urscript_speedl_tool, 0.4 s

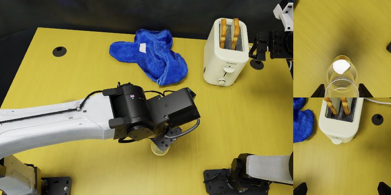R 342 409 376, -3 89 46, 100 3 2, 95. L 67 530 207, 32 90 29, 66 1 -75, 46. Camera 710, 3 87 50, 100 -3 0

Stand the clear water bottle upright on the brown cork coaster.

speedl(in_tool([0.000, 0.000, 0.000, 0.00, 0.00, 0.00]), a=5) # right
rq_move(0) # right
speedl(in_tool([0.000, -0.003, -0.001, 0.02, 0.01, 0.00]), a=5) # left
rq_move(168) # left
